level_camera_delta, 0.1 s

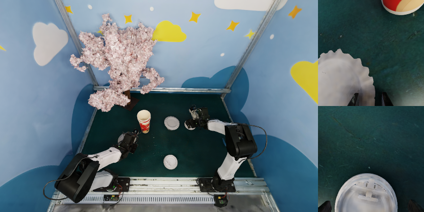R 281 853 545, -20 80 56, 94 -1 35, 91. L -167 878 377, 3 80 60, 91 23 -36, 25. Camera 895, 2 78 63, 100 -3 0

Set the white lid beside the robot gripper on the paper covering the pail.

R499516495495500500501 L501503502501500500499
